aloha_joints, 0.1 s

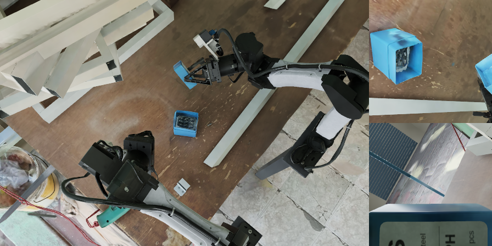R joints 5 97 49 39 -48 47, 433 -67 216, 60 80 -10, 43 -42 -80, 59. L joints 6 103 116 -87 39 -33, 371 165 296, 29 -60 -75, 45 -60 66, 46. Camera 182 244 1135, 17 -21 -96, -76 -65 0
[0.112, 1.789, 2.016, -1.513, 0.685, -0.582, 0.50, 0.085, 1.691, 0.856, 0.675, -0.834, 0.820, 0.64]

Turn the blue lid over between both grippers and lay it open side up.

[0.087, 1.875, 2.083, -1.528, 0.856, -0.770, 0.49, 0.142, 1.706, 0.716, 1.053, -0.848, 1.164, 0.58]
